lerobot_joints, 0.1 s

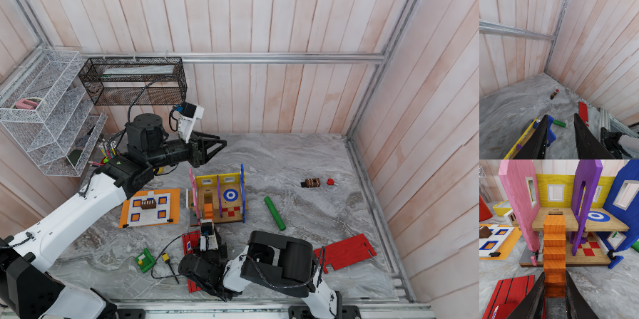R joints 75 118 46 33 64 35, 250 29 54, 96 8 -27, 8 -100 0, 25. L joints -31 87 82 -9 31 -15, 349 -12 376, 45 -87 -20, -80 -49 35, 37. Camera -124 -62 877, 64 -1 -77, -1 -100 0
{"right_j1.pos": 75.3, "right_j2.pos": 117.7, "right_j3.pos": 46.1, "right_j4.pos": 33.3, "right_j5.pos": 64.3, "right_j6.pos": 35.2, "right_grip.pos": 27, "left_j1.pos": -30.7, "left_j2.pos": 86.8, "left_j3.pos": 81.5, "left_j4.pos": -8.5, "left_j5.pos": 30.7, "left_j6.pos": -14.8, "left_grip.pos": 40}

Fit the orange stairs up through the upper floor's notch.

{"right_j1.pos": 74.2, "right_j2.pos": 117.8, "right_j3.pos": 46.4, "right_j4.pos": 34.8, "right_j5.pos": 63.2, "right_j6.pos": 33.7, "right_grip.pos": 15, "left_j1.pos": -30.7, "left_j2.pos": 86.8, "left_j3.pos": 81.5, "left_j4.pos": -8.5, "left_j5.pos": 30.7, "left_j6.pos": -14.8, "left_grip.pos": 40}
